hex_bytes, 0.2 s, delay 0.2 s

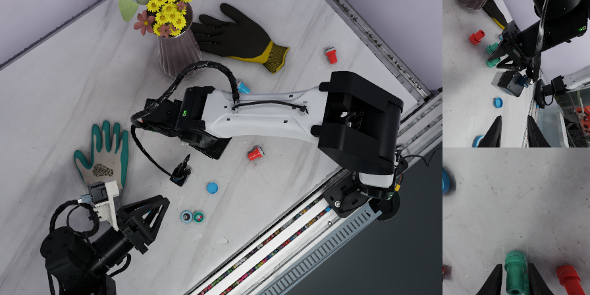R -31 741 148, 3 100 4, -86 1 52, 30. L -122 659 7, 69 26 68, 53 -82 -23, 30. Camera 773, 0 98 18, 100 0 0

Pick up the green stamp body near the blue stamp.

7EB7EB6D17F47FA8018348057FF7FC801809805B27
